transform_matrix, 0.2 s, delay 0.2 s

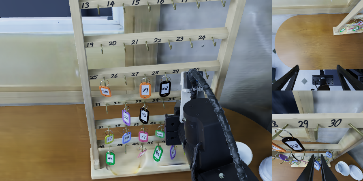R 476 -98 294, 92 10 -39, 10 -99 -1, 17. L 272 278 321, 48 1 -88, 1 -100 -1, 93. Camera -4 4 949, 62 -1 -78, 0 -100 1
right matrix: 0.384 0.104 0.917 0.476 0.034 -0.995 0.099 -0.098 0.923 -0.007 -0.386 0.294; gripper: 0.017
left matrix: 0.877 0.005 0.480 0.272 0.001 -1.000 0.010 0.278 0.480 -0.009 -0.877 0.321; gripper: 0.093

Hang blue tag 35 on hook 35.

right matrix: 0.405 0.104 0.908 0.479 0.043 -0.995 0.095 -0.096 0.913 0.001 -0.408 0.283; gripper: 0.013
left matrix: 0.877 0.005 0.480 0.272 0.001 -1.000 0.010 0.278 0.480 -0.008 -0.877 0.321
